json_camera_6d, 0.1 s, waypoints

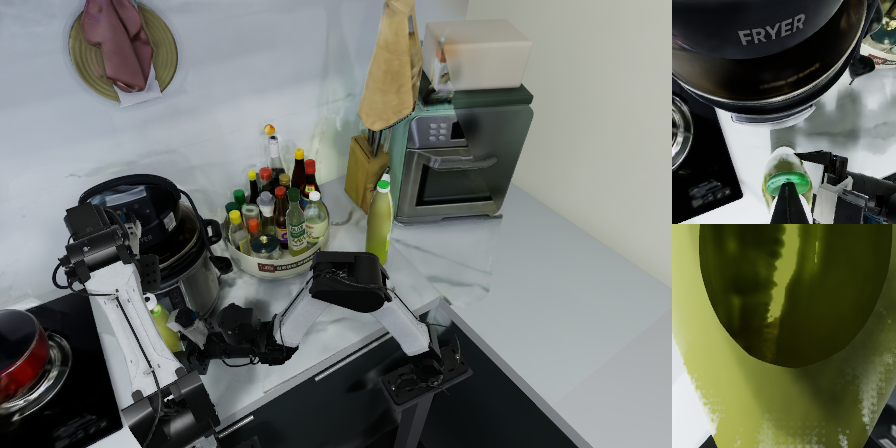R -359 263 951, -99 8 11, 4 -65 76, 58. L -367 111 849, -11 26 96, 98 -12 14, 0. Camera 973, 0 -73 -68
{"right": {"position": [-0.359, 0.263, 0.951], "rotation": [-0.132, -0.759, -0.638, 0.037, -0.647, 0.762], "gripper": 0.058}, "left": {"position": [-0.367, 0.111, 0.849], "rotation": [-0.154, -0.959, 0.239, 0.982, -0.122, 0.145], "gripper": 0.000}}

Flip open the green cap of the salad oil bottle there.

{"right": {"position": [-0.359, 0.264, 0.950], "rotation": [-0.135, -0.751, -0.646, 0.046, -0.656, 0.753], "gripper": 0.018}, "left": {"position": [-0.357, 0.118, 0.828], "rotation": [-0.153, -0.957, 0.245, 0.983, -0.123, 0.136], "gripper": 0.006}}
